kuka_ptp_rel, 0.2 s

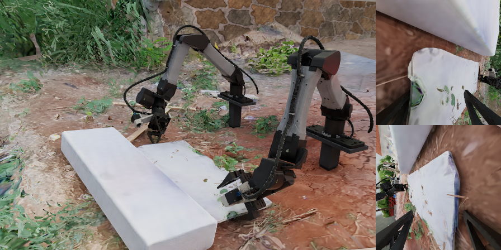R joints 3 140 74 7 -48 19, 464 -151 60, 31 76 -58, 11 -63 -77, 93. L joints 23 141 70 4 48 -6, 448 348 37, 53 -58 -62, 8 -69 72, 93. Camera 905 1028 550, -41 -85 -33, -90 44 0

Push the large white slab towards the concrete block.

R: PTP_REL {A1 1.43, A2 -0.27, A3 -1.18, A4 2.94, A5 1.42, A6 2.17}
L: PTP_REL {A1 1.34, A2 1.54, A3 5.30, A4 -8.71, A5 4.77, A6 6.05}
